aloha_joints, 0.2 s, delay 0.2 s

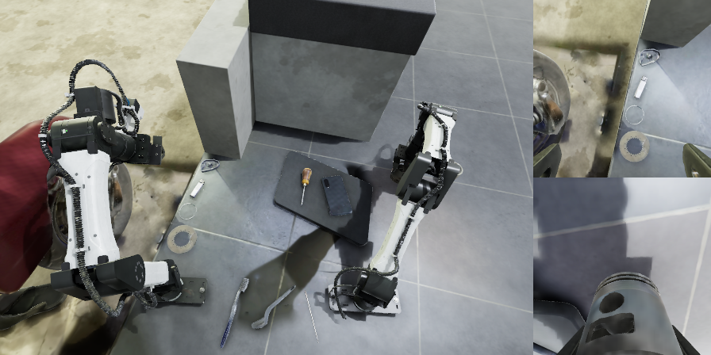R joints -23 144 136 -92 0 -2, 407 -450 74, -16 6 -99, -35 -94 0, 57. L joints 13 76 99 -83 6 12, 272 327 327, 50 1 -86, 0 -100 0, 94. Camera -144 -11 906, 52 3 -85, 5 -100 -1
[0.235, 1.322, 1.726, -1.457, 0.110, 0.205, 1.00, -0.394, 2.506, 2.370, -1.609, 0.000, -0.038, 0.61]

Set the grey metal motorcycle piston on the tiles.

[0.235, 1.322, 1.726, -1.457, 0.110, 0.205, 1.00, -0.401, 2.520, 2.288, -1.396, 0.002, -0.036, 0.48]
